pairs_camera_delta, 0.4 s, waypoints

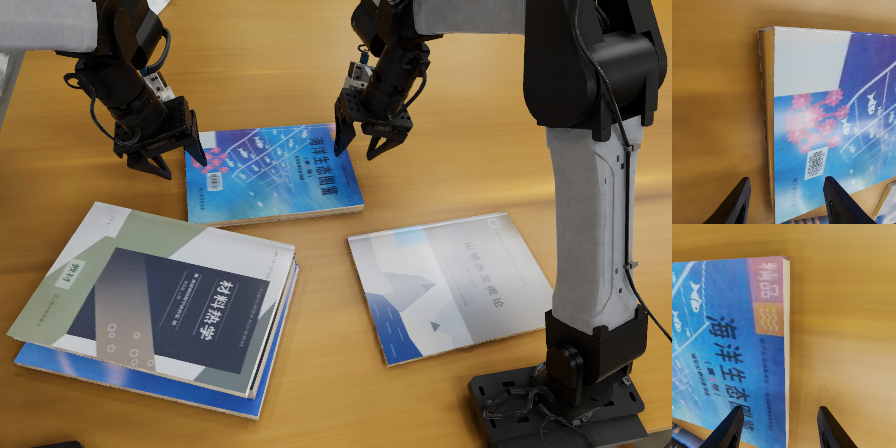R 30 -117 749, -35 60 72, 92 7 39, 55. L -224 -87 694, 25 52 82, 94 -33 -7, 54. Camera 567, 9 -60 -80

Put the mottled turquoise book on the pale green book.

R: position x=-13 y=+15 z=+12 rotation rx=+0.2 ry=-1.7 rz=-0.6 grip=-1 | L: position x=+3 y=+12 z=+16 rotation rx=-0.3 ry=-0.3 rz=+0.0 grip=-1
